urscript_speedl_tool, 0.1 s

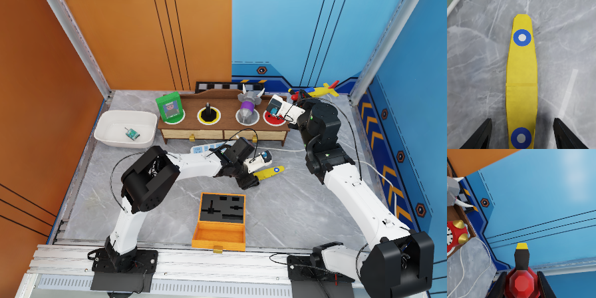R 213 567 540, -4 12 99, 32 -94 13, 30. L 95 885 442, 53 83 18, 34 -1 -94, 64. Camera 905, -1 84 54, 100 2 0

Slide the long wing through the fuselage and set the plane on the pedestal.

speedl(in_tool([0.000, 0.000, 0.000, 0.00, 0.00, 0.00]), a=5) # right
rq_move(255) # right
speedl(in_tool([-0.018, 0.001, 0.027, 0.00, 0.00, 0.00]), a=5) # left
rq_move(82) # left
